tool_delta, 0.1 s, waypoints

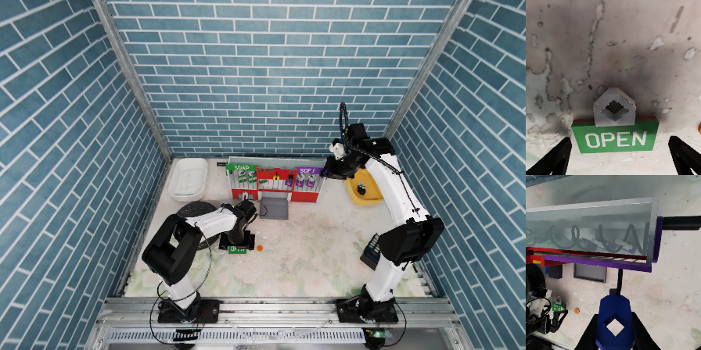R 243 625 529, -33 88 35, 94 34 4, 27. L -91 873 347, 3 100 -5, 100 -3 -2, 91. Camera 893, 1 77 64, 100 -1 0

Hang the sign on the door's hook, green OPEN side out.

R498502528499492499473 L502496508504498500501
